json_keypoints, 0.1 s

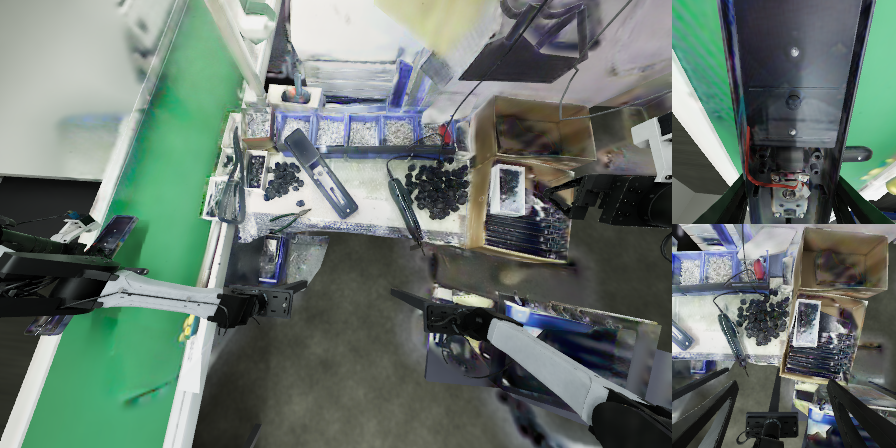R 280 -352 321, 49 1 -87, 1 -100 0, 95. L 85 784 100, -19 5 -98, 2 -100 -6, 74. Camera 122 55 642, 23 5 -97, 8 -100 -3
{"right": {"points": [222.2, -352.3, 425.7, 279.7, -294.3, 320.8, 281.3, -408.9, 320.9]}, "left": {"points": [107.5, 777.5, 217.9, 86.1, 736.8, 97.4, 83.9, 831.0, 102.9]}}

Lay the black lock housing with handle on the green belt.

{"right": {"points": [222.2, -352.3, 425.8, 279.7, -294.3, 320.9, 281.3, -408.9, 320.9]}, "left": {"points": [107.5, 779.9, 186.0, 93.2, 746.2, 68.6, 92.7, 799.6, 65.5]}}
